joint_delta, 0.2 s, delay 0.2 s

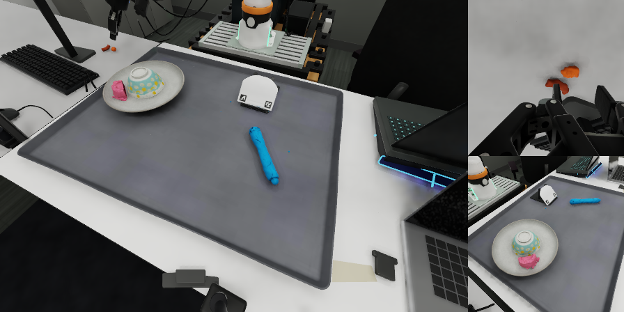R joints -54 22 -6 -140 -15 193 12, 327 -505 53, 28 -42 -86, 84 55 0, 42. Camera 900 303 421, -51 -22 -83, -42 91 2

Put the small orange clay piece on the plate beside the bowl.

R500528501521502507500501
